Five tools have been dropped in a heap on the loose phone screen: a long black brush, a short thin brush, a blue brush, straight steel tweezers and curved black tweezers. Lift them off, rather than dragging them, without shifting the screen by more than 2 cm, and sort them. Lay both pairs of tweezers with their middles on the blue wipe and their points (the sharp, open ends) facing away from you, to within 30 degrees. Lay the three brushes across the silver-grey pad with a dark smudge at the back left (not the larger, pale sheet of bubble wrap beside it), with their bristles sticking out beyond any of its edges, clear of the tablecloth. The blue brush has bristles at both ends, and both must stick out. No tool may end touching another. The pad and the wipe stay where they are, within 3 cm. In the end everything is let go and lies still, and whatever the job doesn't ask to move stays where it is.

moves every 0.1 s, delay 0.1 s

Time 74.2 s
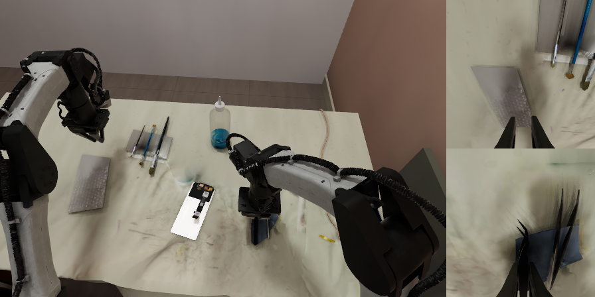C553 R526675323500600498600500492017 L416651370500600500599500489018

R500447507515501508500
R507430495514501508500
R515424481510501505500
R522436470503501501500
R525450466498501498500
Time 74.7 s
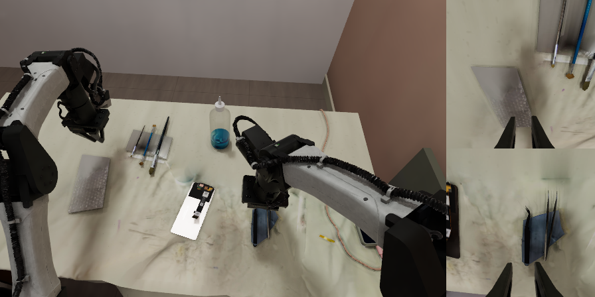C553 R527656323492599510599509493024 L416651370500600500599500489018

R522463471497501498500
R518468476
R513483485498501498500
R509497492497501497500
R506506497496501497500
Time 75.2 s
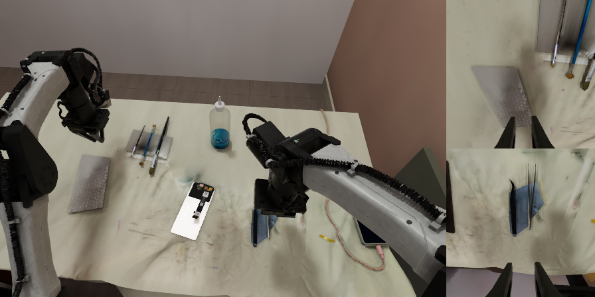C553 R532648314496600504600505492024 L416651370500600500599500489018

R505513499495501497500
R505509501497501497500
R504502501
R504497501
R504495502
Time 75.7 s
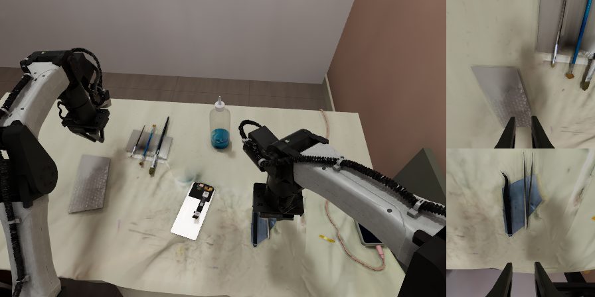C553 R533652313499600498600500492024 L416651370500600500599500489018

R504495502
R504495502
R504495501
R504495501
R504496501
R504496501
R504495501
R504496501
R504496501
R504496501
R504496501
R504496501
R504496501
R503496501
R503496501
R502496500
R502496500
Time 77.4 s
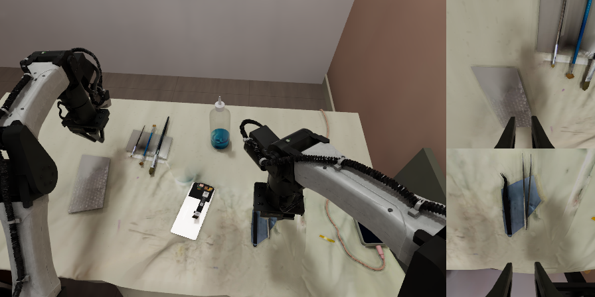C553 R533652313499600498600500491024 L416651370500600500599500489018

R502496500
R502496500
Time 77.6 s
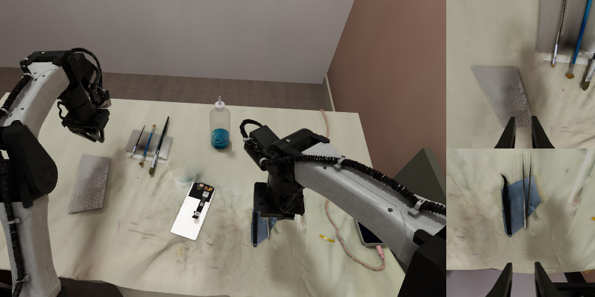C553 R533652313499600498600500491024 L416651370500600500599500489018

done
